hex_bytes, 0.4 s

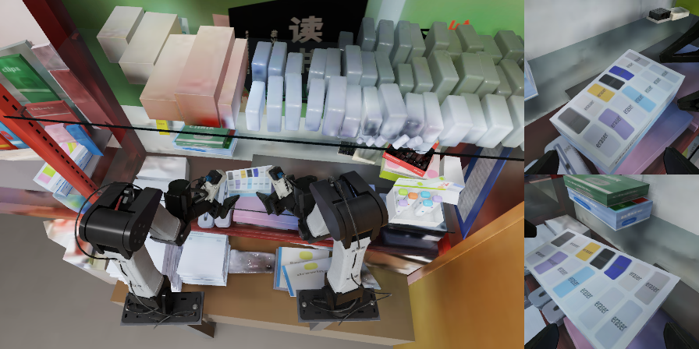R 4 828 476, -62 38 69, 74 -1 67, 80. L -124 820 463, 66 37 66, 70 2 -71, 81. Camera 877, -2 85 53, 100 2 0

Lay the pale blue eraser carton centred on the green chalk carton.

7768008538008008002467817FD85B8138017FF229
